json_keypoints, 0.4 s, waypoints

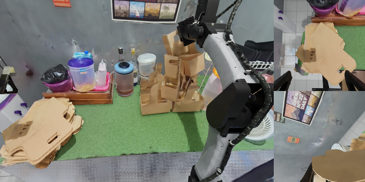R 551 -321 436, 96 6 -27, -22 -42 -88, 21. L 275 361 324, 49 2 -87, 1 -100 -2, 93. Camera -81 -61 629, 74 -8 -67, -8 -100 4
{"right": {"points": [435.7, -329.0, 469.4, 555.4, -312.9, 454.4, 546.3, -330.0, 418.6]}, "left": {"points": [216.7, 358.8, 429.0, 276.1, 304.7, 323.3, 274.4, 417.9, 325.1]}}

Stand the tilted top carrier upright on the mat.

{"right": {"points": [335.7, -379.3, 569.9, 454.8, -364.6, 588.0, 456.1, -379.3, 554.9]}}
